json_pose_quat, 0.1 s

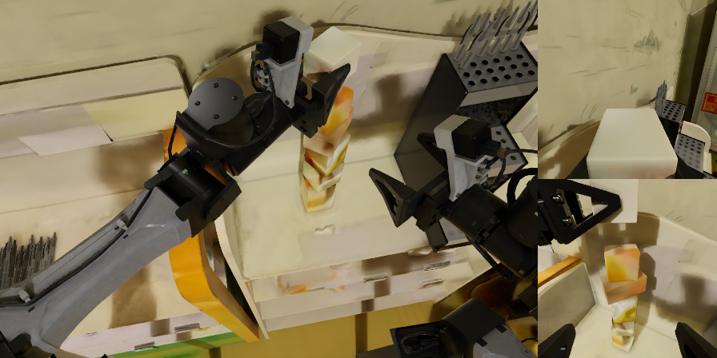R 229 -196 352, 87 45 -17, 46 -89 0, 91. L 344 -108 433, 59 -80 11, -81 -59 1, 49. Camera -7 1 777, 48 -2 -88, -14 -99 -5
{"right": {"position": [0.229, -0.196, 0.352], "rotation": [0.152, -0.744, -0.183, -0.624], "gripper": 0.091}, "left": {"position": [0.344, -0.108, 0.433], "rotation": [0.342, 0.596, -0.296, 0.663], "gripper": 0.049}}

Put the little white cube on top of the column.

{"right": {"position": [0.230, -0.195, 0.353], "rotation": [0.153, -0.743, -0.184, -0.625], "gripper": 0.092}, "left": {"position": [0.340, -0.115, 0.442], "rotation": [0.351, 0.571, -0.297, 0.680], "gripper": 0.025}}
